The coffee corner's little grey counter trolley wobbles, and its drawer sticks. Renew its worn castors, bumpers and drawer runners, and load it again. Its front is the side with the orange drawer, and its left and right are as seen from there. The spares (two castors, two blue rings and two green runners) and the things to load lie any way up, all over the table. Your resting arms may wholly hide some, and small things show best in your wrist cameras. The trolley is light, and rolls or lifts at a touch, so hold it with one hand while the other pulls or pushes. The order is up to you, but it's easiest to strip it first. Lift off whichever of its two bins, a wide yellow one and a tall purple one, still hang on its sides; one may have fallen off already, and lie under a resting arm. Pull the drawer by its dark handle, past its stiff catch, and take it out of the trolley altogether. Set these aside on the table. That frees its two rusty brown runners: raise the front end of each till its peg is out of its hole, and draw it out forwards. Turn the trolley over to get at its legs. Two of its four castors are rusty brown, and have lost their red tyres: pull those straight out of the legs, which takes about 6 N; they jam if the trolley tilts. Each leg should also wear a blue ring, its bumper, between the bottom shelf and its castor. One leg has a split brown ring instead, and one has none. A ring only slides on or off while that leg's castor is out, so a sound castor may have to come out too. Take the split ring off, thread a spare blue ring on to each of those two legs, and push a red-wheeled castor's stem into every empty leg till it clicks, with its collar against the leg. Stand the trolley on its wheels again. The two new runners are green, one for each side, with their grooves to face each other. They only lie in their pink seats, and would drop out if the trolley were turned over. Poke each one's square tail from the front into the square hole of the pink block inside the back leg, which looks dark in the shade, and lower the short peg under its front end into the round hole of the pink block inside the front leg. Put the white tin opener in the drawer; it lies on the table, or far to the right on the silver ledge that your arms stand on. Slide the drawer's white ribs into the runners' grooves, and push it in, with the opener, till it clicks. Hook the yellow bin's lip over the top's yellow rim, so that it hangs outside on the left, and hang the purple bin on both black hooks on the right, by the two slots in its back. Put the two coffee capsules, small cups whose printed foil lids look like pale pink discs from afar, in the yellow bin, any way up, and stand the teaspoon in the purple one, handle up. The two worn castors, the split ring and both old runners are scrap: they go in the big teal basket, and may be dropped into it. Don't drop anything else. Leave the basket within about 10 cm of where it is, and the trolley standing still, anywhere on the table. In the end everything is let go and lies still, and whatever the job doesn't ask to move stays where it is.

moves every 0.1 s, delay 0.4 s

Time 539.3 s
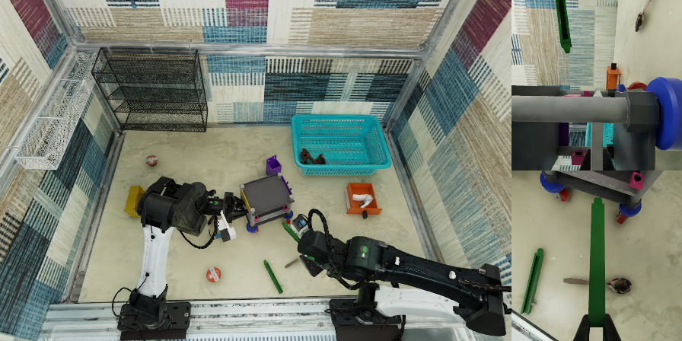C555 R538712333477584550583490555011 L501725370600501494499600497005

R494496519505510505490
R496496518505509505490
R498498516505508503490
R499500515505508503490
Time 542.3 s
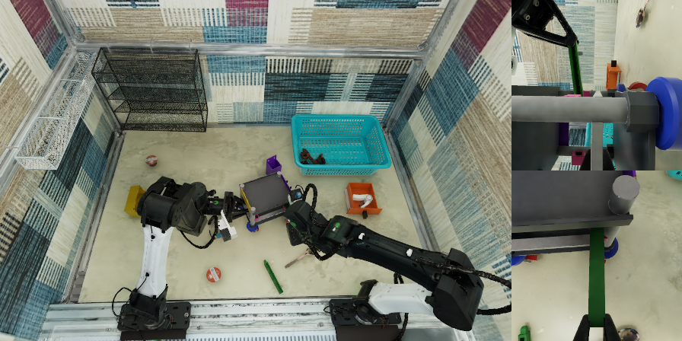C555 R532716354482581555595500531011 L501725371600501496499600497005

R492492511501498502490 L500500498
R492492511501498502490 L500500498
R492492513501498502490
R491492513501498502490
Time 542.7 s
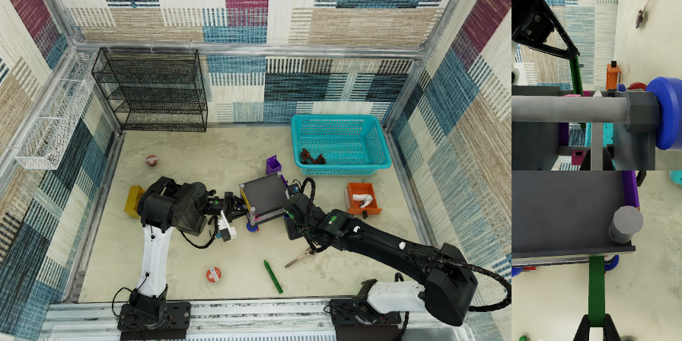C555 R531716358482582554595500532011 L501725370600501496499600497005

R492491511501498502490
R493491508501498502490
R495491506501498502490
R495490506502498502490
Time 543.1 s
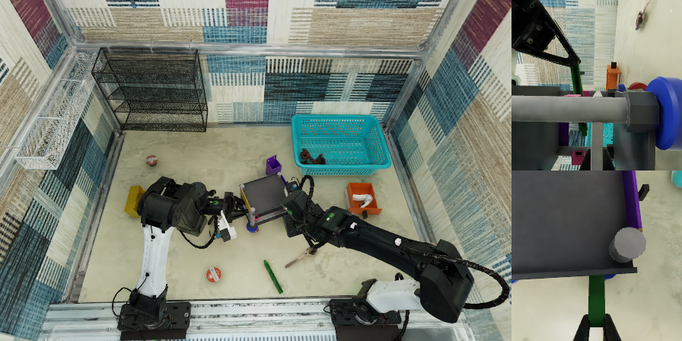C555 R530717360481582554595500532011 L501725370600501495499600497005

R495490506502498502490
R495491506
R495491505
R495493504
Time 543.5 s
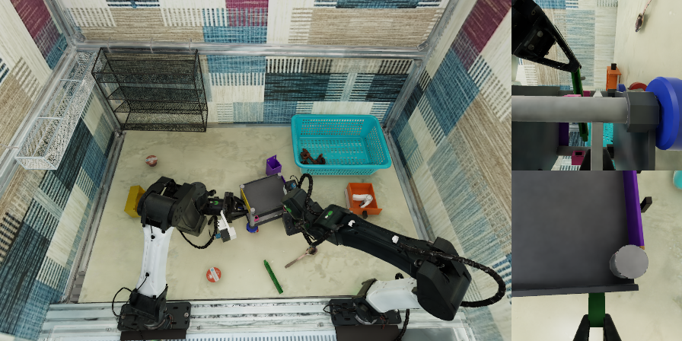C555 R530717361481582554595500532011 L501725370600501494499600497005

R496496502
R498499500
L500500502
L500500502
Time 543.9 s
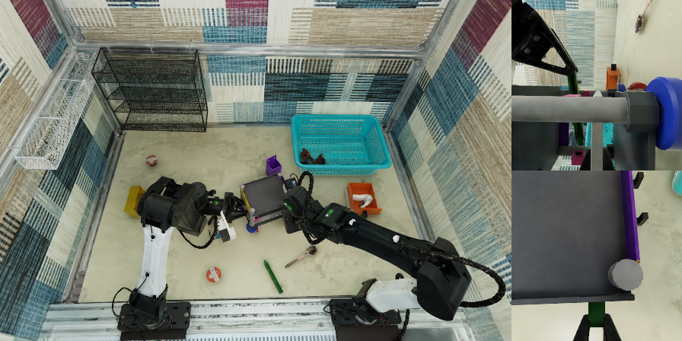C555 R529715362480581555594501533011 L501725369600501493499600497005

L500500502
L500500502
L500500502
hold
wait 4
